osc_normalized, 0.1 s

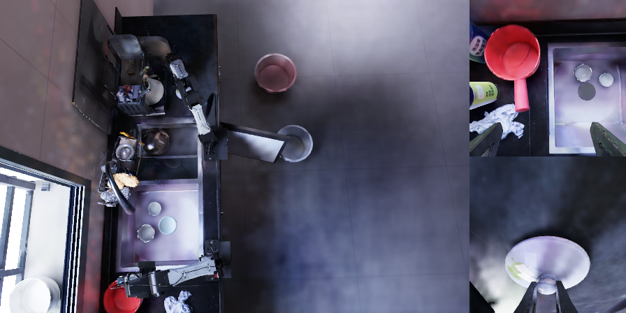R 146 -626 227, -1 15 -99, -100 0 1, 20. L 275 352 499, 47 0 -88, -1 -100 -1, 92. Camera -120 193 1983, -1 -23 -97, -100 3 0

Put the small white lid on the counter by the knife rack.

[0.003, 0.001, 0.000, 0.000, 0.000, 0.000, 1.00, 0.000, 0.000, 0.000, 0.000, 0.000, 0.000, -1.00]
